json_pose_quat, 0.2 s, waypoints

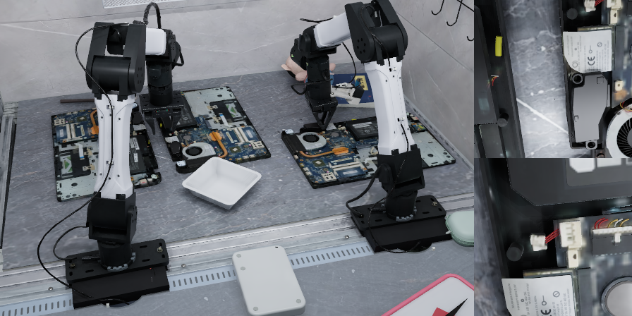R 376 -266 30, -1 -15 -99, -100 5 0, 24. L 367 156 81, 11 0 -99, -1 -100 0, 43. Camera -885 269 880, 79 -19 -58, -23 -97 0
{"right": {"position": [0.376, -0.266, 0.030], "rotation": [0.056, 0.686, -0.723, 0.050], "gripper": 0.024}, "left": {"position": [0.367, 0.156, 0.081], "rotation": [0.002, -0.999, 0.006, -0.053], "gripper": 0.043}}

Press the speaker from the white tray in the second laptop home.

{"right": {"position": [0.374, -0.263, 0.027], "rotation": [0.050, 0.689, -0.721, 0.051], "gripper": 0.018}, "left": {"position": [0.367, 0.155, 0.102], "rotation": [0.000, -0.998, 0.006, -0.066], "gripper": 0.044}}
